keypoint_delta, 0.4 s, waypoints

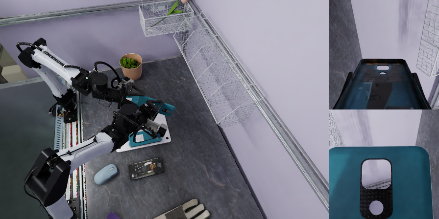R -29 712 499, 68 24 70, -29 95 -4, 76. L -107 686 518, 96 29 -3, 29 -96 5, 93. Camera 929, 0 82 57, 100 0 0

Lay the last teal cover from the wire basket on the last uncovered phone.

R500500500495513500503488501 L493501500501496500498505500
